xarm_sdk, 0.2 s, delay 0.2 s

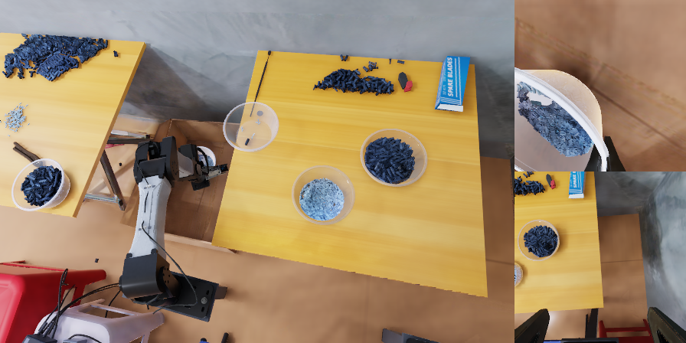R 269 -347 811, 47 0 -88, -2 -100 -1, 92. L 398 477 87, 23 16 -96, -83 -48 -28, 5. Camera 65 20 1221, 33 20 -92, 24 -96 -12
right.set_servo_cartesian([269.1, -347.4, 810.9, -179.4, -27.8, -1.2])
right.set_gripper_position(850)
left.set_servo_cartesian([397.8, 476.9, 86.7, -163.7, 1.1, -59.6])
left.set_gripper_position(44)

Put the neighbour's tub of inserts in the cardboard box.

right.set_servo_cartesian([269.2, -347.4, 811.0, -179.4, -27.9, -1.2])
left.set_servo_cartesian([396.6, 484.8, 65.0, -164.6, 1.8, -60.0])
left.set_gripper_position(0)
